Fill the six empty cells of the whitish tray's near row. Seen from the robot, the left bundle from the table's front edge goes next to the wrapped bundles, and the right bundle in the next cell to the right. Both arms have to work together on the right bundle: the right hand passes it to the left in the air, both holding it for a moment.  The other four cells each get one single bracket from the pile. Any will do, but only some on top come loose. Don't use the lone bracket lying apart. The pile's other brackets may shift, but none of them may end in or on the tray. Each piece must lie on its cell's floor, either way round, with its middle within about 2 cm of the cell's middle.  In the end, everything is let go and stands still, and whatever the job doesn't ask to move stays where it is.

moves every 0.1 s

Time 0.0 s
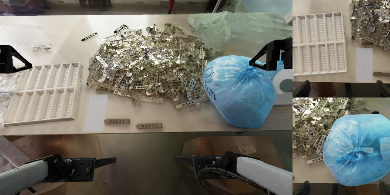C565 R586565311498588547600500505094 L407569305496589545600501508093

L510510497498507502460
L520521494496515504460
L528528490495521505463
L529526489496524506484
L528523491498525507492
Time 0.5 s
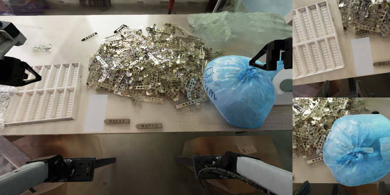C565 R586565311498588547600500505094 L415580301501593537599504487039

L528524492498525507500
L528526492498525507500
L528526492497525507500
L528526492497525506500
L528525493497525506500
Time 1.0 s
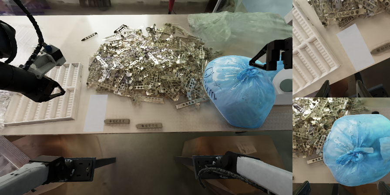C565 R586565311498588547600500505094 L426591297505595529590508458039

L527526492497525506500
L528526492497525506500
L528527492497524506500
L528528492497524506500
L528530492496524506500
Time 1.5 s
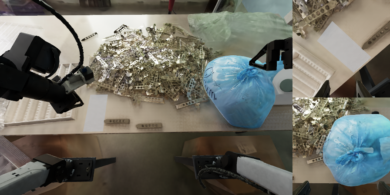C565 R586565311498588547600500505094 L439604292507598520569510428039

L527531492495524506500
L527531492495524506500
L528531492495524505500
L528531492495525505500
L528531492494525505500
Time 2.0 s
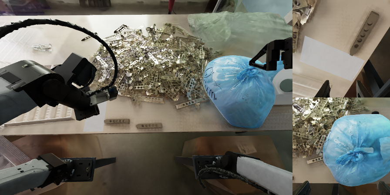C565 R586565311498588547600500505094 L450617288504599510541508409039

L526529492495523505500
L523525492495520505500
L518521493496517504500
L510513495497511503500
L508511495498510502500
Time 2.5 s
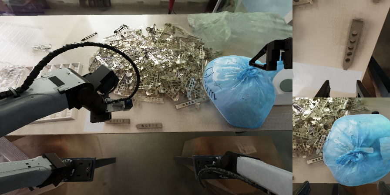C565 R586565311498588547600500505094 L458625287501600505520505402039

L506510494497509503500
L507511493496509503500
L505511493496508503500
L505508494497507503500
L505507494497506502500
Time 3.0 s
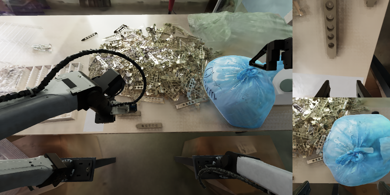C565 R586565311498588547600500505094 L461629286500600504511504401039

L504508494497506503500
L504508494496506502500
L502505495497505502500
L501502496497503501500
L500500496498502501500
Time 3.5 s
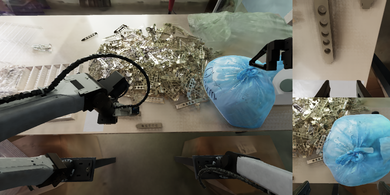C565 R586565311498588547600500505094 L462631285499600503506503400039

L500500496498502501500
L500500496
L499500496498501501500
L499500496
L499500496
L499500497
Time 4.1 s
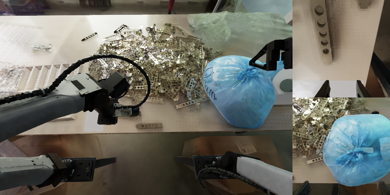C565 R586565311498588547600500505094 L462631285498600502505502400039

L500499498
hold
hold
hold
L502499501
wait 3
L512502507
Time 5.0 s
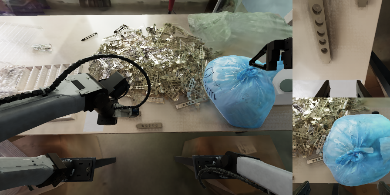C565 R586565311498588547600500505094 L462631284497600501505501400039

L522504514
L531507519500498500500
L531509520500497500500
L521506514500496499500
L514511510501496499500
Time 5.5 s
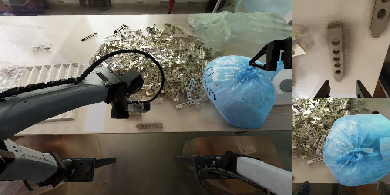C565 R586565311498588547600500505094 L473634291497600500504501400039

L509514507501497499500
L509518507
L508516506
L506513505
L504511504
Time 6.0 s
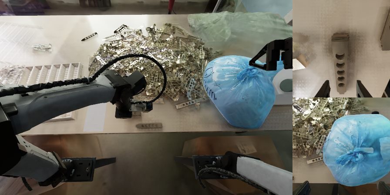C565 R586565311498588547600500505094 L475639292497600501505501400039

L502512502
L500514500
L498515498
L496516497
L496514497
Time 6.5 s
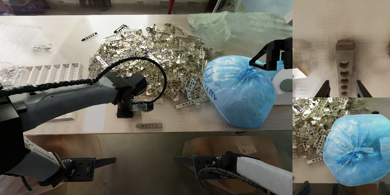C565 R586565311498588547600500505094 L476641293498600502505502400039

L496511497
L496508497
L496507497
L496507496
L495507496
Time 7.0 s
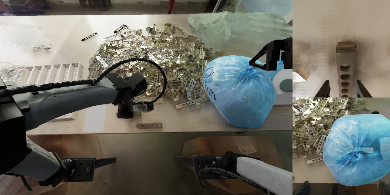C565 R586565311498588547600500505094 L476643293499600502505502400039

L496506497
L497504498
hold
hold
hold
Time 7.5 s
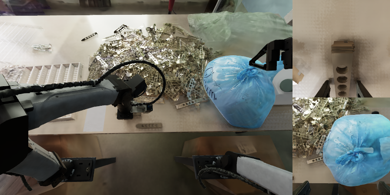C565 R586565311498588547600500505094 L476644292498600501506501400039

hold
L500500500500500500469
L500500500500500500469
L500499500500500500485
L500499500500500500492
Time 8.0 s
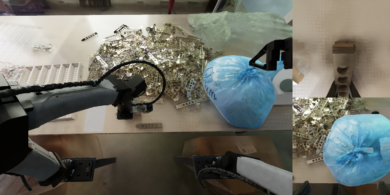C565 R586565311498588547600500505094 L476644293498600501506501400017

L500499500500500500492
L500499500500500500492
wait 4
R486500494500493501460 L500485500
R472500489501485501460 L500470500
R469500487501484501462 L500466501
R466497484502482502484 L490462504502496499490
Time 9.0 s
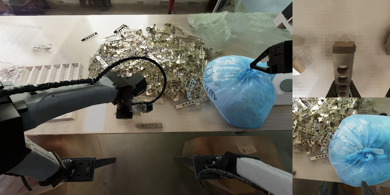C565 R580565309493588547599500516044 L475640292496600499507500400018

R467496483502483502491 L477463504502493498490
R463498482501481502500 L465465503501490499490
R462500481500480502500 L458469503501488499490
R462500480500480503500 L456475499500488500490
R464500480500481503500 L456479497499488500490
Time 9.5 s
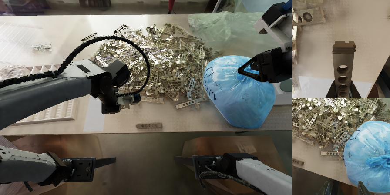C565 R566565305481587546593500538039 L462629294498600501522501402018

R463499480500480503500 L456483498500487500490
R463499480500480503500 L455487499500486500490
R464499480500480502500 L456489498500486500490
R464501479499480502500 L456492499501486500490
R464502479500480503500 L457493500501486500490
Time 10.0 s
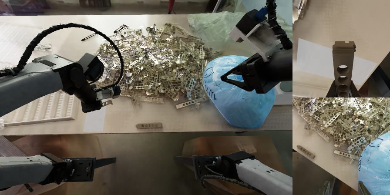C565 R552565300469586540581501559039 L444626294497600499543500410018

R467503479500481503500 L459494500501487500490
R467505480500481503500 L459495501501487500490
R466504483502481503500 L458495501502487500490
R467505485502481503500 L459495500502488500490
R468508486502481504500 L458495500502488500490
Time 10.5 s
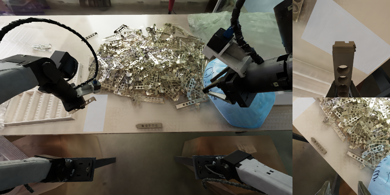C565 R539569293460587530564503576039 L427626295497600498563500422018

R468511486503481504500 L458495501502488500490
R469512486503481505500 L459496501501489500490
R469516487503480505500 L459495501501488500490
R470520489504480505500 L459495502501488500490
R471522489503480505500 L460495503502488500490
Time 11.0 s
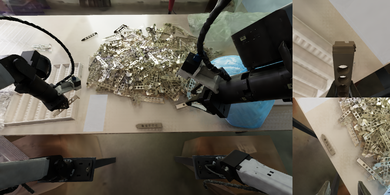C565 R528579288454587519546504589039 L410625294498600497579500438018

R474526490504481506500 L461495506502489500490
R476528492504482507500 L462495507502489501490
R477531492504481506500 L461494509502489501490
R480519494504485506500 L471494508502493501490
R482519496505486507500 L470494507502493501490
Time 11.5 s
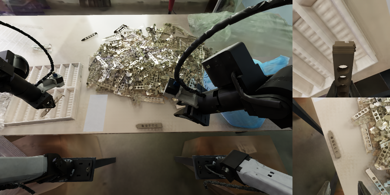C565 R522593285450586511529504596039 L396625295499600497589500454018

R483525497504486507500 L467495506502491501490
R485535495503485506500 L460495507502489501490
R486524496503488505500 L468495506502491501490
R485524497503488506500 L469495506502492501490
R483527497503487506500 L467495506501491501490
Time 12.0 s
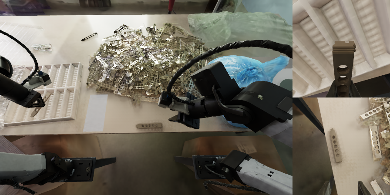C565 R519606284447585506517503598039 L383625296499600497595500468018

R484537495502485505500 L461495507501488501490
R486528495501487504500 L468496505501490501490
R485526496502487505500 L468497504501490501490
R484526497503487507500 L466498504501489501490
R484536494502486506500 L458499505501487501490
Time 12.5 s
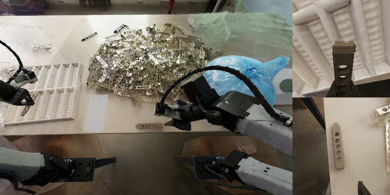C565 R517622282446584500505504600039 L370626298499600497598500482017

R487528494501488505500 L466499503501489501490
R487511497502491506500 L466501503501488501490
R488497499503494506500 L465502504501488501490
R491494498502495505500 L459503506501487501490
R494496495500496504500 L467503504501489501490
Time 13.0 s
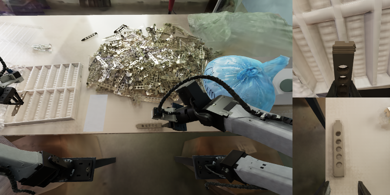C565 R515627282445583498499501600039 L356629299500600497600500499018

R496497494499496503500 L473502502501491501490
R496498493498496503500 L478501502501492501490
R497498494498497502500 L478501504501493501490
R498499495 L479502503501493501490
R499500497 L482501502500494500490
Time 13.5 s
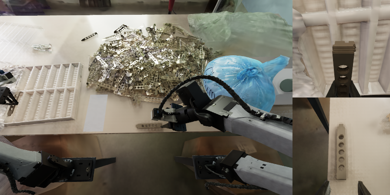C565 R513626281443582496495502600039 L349631299500600497600501508018

R500500498 L485500501500495500490
L486499502501496501490
L488499501501496501490
L488499501501496501490
L487500502501497501490
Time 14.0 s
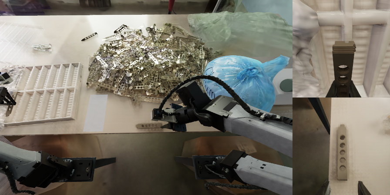C565 R513626281442582495495502600039 L345632300500600497599500512018

L489499502
L492498502
L495497501
L495497501
L495497501
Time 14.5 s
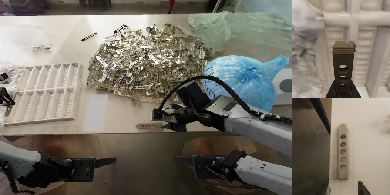C565 R513627281443582495495503600039 L344632300500600497599501514018

L496497501
L497499501
hold
hold
hold
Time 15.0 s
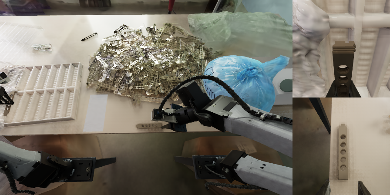C565 R513627281443582495495503600039 L343632300499600498599501514018

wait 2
R496510500 L498505497
R493518499 L496510494500499500490
R493522499 L495513493
R495522501 L498518494
R496516504 L501521496
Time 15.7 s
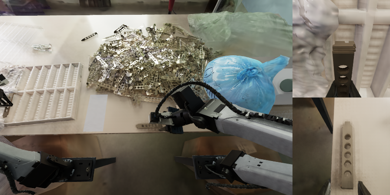C565 R511632279443582492493505600039 L341634298499600498599501516018

R496513506503501501500 L502521499
R498511505 L502518500
R499511504 L501516500
R499511502 L502515500
R499512501 L502515500
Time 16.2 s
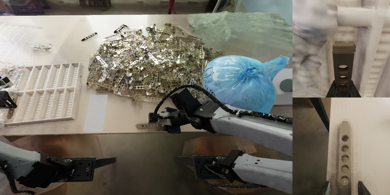C565 R510635280442581494493503600039 L341638298499600498599501517018

R500512501 L503516499
R501509502 L503513499
R501506502 L503510499
R502504502 L503507499
R502505501 L503506499
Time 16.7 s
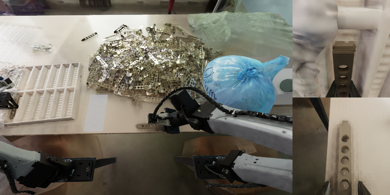C565 R509637280442581494493502600039 L341641298499600498599502517018

R502505501 L504506498
R503505501 L503505499
R503504500 L502503500
R502503501
hold
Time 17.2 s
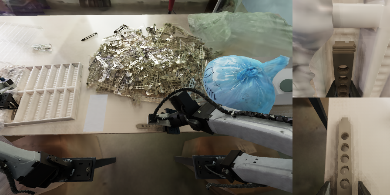C565 R510638280443582495494502600039 L341642298499600498599501516018

hold
hold
hold
hold
R500500500500501500470 L500500499500500500514
R500500500500501500470 L500500499500500500505
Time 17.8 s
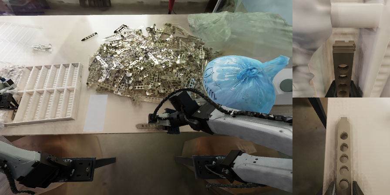C565 R510638280443582495494502600025 L341642298499600498599501515019

R500500500500500500484
R500499500500500500492
R500499500500500500492
R500499500500500500492
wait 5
R500483500 L500479500
R500467500 L500460500
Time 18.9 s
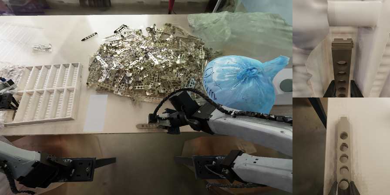C565 R511637280443582495495503600018 L342641298500600497599500515022

R486451507500503500490 L515444504500498500500
R470441515501506501490 L529434508500497501500
R462452516500509500490 L543442507500494501500
R464467515498511499490 L548453509500491500500
R467481514496513498490 L546465507499488500500
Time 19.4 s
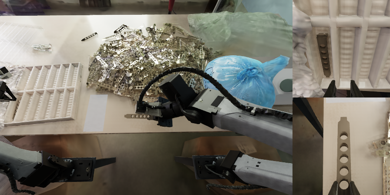C565 R498618286441581501501500600018 L353624302499600498599501517022

R479491511496511497490 L532480500498488499500
R474490514498512499490 L532486500498486499500
R468489518500513500490 L535486501498484499500
R458489522501515501490 L542484503499483500500
R467490519501512502490 L532483504500487501500
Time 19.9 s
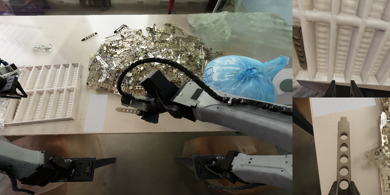C565 R489617290445584505513503599018 L366621304502600494596500528022

R466489521502513503490 L532483504500486501500
R463487523502514503490 L534484504500484501500
R453486526503515503490 L541484504499482500500
R463488520502512503490 L533485503500486500500
R466489520502513502490 L533484503500485500500
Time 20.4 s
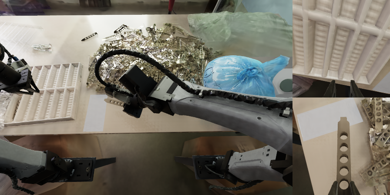C565 R475615297447584514529503596018 L382618308502600493592501540022

R465490521502514502490 L534485502500483500500
R456489524502515502490 L541485503499481500500
R466491517502512502490 L533486502500485500500
R469491517501513502490 L533486502500485500500
R468491519501514501490 L534486502499483500500
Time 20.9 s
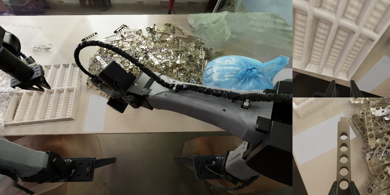C565 R463613303449583522543503590018 L395616311504600493585501553022

R458490523502516501490 L540485503499482500500
R468493518502512501490 L532485502499486500500
R484497509501508500490 L531483503500484500500
R498499504501505500490 L532481505501483501500
R498497505501503501490 L538479508501481501500
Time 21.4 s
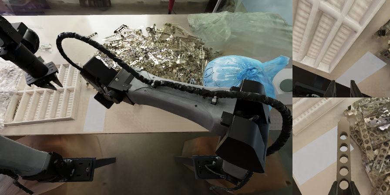C565 R455612307452584527552502585018 L409614312505599490577503564022

R495495505502502502490 L531481506502486501500
R494495505502502502490 L530482506501484500500
R494495505502501502490 L531483505500483500500
R495496504 L535482507500482501500
R496499502 L530486506500486501500
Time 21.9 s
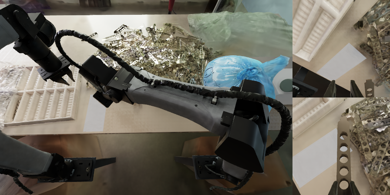C565 R455611308452583528553502585018 L424609316506600493568501573022

R497500501 L525491504498486500500
R497500501 L520494503497487500500
R497498501 L517494503497488501500
R498497500 L517493503498490501500
R498498500 L515493502498491501500
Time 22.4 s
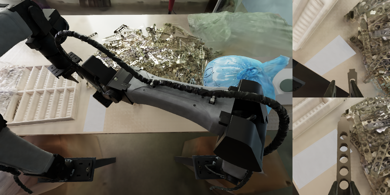C565 R454611309452583529553502584018 L433608318508599492560502580022

L511493501499492501500
L508494501499492501500
L508494500499493501500
L508494501499494501500
L509495502499495501500
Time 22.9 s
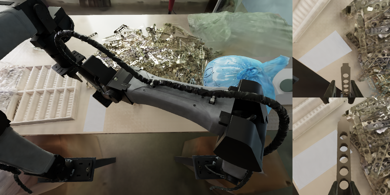C565 R454611309451582529553502585018 L437607319508599492555502583022

L506496501499495501500
L503496500499496501500
L500496500499497501500
L499496500
L499496500
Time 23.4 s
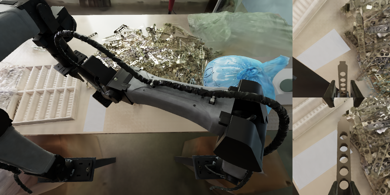C565 R454611309451582529553502585018 L438607319508599492554502584022

L499496500
L499497499
L499498499
hold
hold
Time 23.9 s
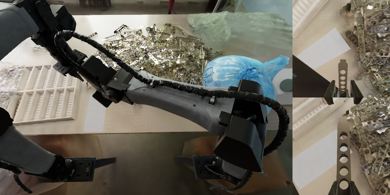C565 R454611309451582529553502585018 L438606319508599492552503585022

hold
hold
L502509500500500501514
L504515499501500501514
L504520498501500501508
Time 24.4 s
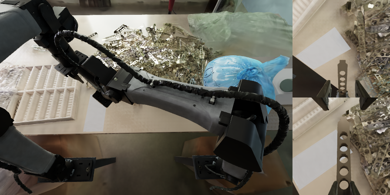C565 R454611309451582529553502585018 L439608318508599490552504585035

L502516499
L501511502503500501500
L500508503504500501500
L500510500503500501500
L500510499
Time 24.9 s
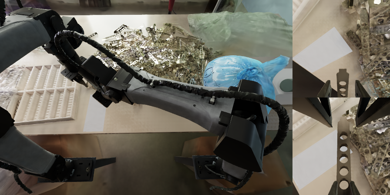C565 R454611309451582529553502585018 L440614318508599489552505585035

L500508500503500501500
L500506500504500501500
L499505500504500501500
L498502500503500501500
L498498501504500501500
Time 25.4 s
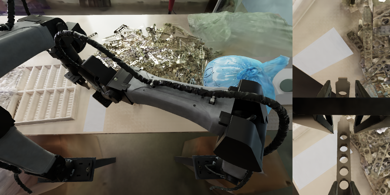C565 R454611309451582529553502585018 L441618317508599489552505585035

L498496501504500501500
L498496500503500501500
L498496500503500501500
L498496499503500501500
L498496499
